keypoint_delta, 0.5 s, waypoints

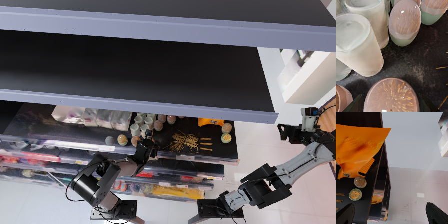R 527 668 380, -2 56 83, 100 3 1, 92. L -92 941 423, 14 62 77, 98 1 -18, 68. Camera 981, 1 83 56, 100 -1 0

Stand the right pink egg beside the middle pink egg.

L488436436506498500492498502
